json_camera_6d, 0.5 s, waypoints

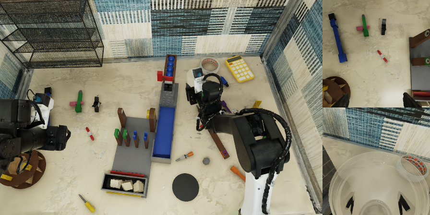R 141 -100 922, -19 -61 77, 96 -29 1, 63. L -324 79 672, 6 0 100, 100 8 -6, 78. Camera 827, -1 -49 -87
{"right": {"position": [0.141, -0.100, 0.922], "rotation": [-0.216, -0.735, -0.643, 0.958, -0.288, 0.007], "gripper": 0.063}, "left": {"position": [-0.324, 0.079, 0.672], "rotation": [0.077, -0.997, -0.002, 0.995, 0.077, -0.057], "gripper": 0.078}}

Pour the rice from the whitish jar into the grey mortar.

{"right": {"position": [0.143, -0.155, 0.930], "rotation": [-0.068, -0.655, -0.752, 0.973, -0.210, 0.096], "gripper": 0.023}, "left": {"position": [-0.324, 0.079, 0.672], "rotation": [0.077, -0.997, -0.002, 0.995, 0.077, -0.057], "gripper": 0.078}}
